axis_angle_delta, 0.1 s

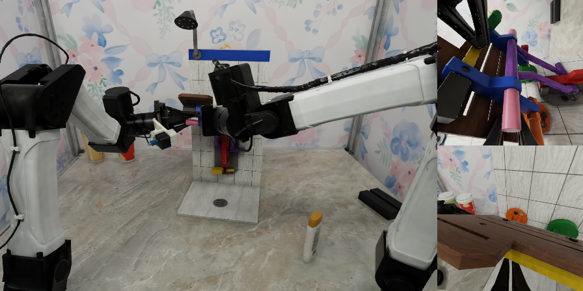R 317 8 283, 95 22 -24, 23 -97 -2, 3. L 394 78 255, 16 -98 6, 17 -3 -98, 14. Camera -317 18 484, 92 -2 -40, -2 -100 1

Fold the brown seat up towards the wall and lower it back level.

right position: 0.3 0.0 0.4; rotation: 0.93 -0.37 -0.09 1.1; gripper: 0.3
left position: -0.3 -0.1 0.8; rotation: -0.01 -0.98 -0.19 2.6; gripper: 1.1
